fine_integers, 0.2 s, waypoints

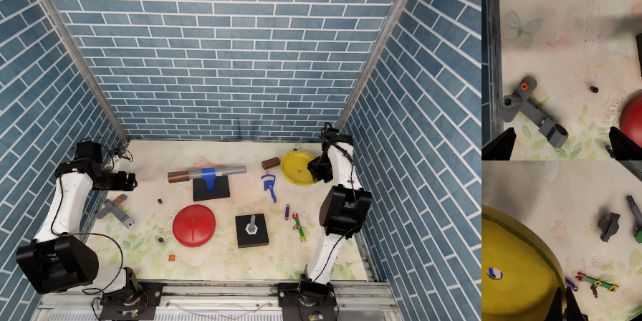R 390 -385 151, 4 -1 -100, -84 -54 -3, 4. L 330 376 200, 40 -1 -92, 0 -100 1, 92. Camera -108 -59 899, 63 -1 -78, 0 -100 2
38964,-38528,15133,-27465,14926,-670,354,32981,37608,19999,30683,-38,6439,9200

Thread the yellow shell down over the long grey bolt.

35183,-34793,18182,-29203,11483,-198,0,32959,37588,19970,30679,-39,6421,9200
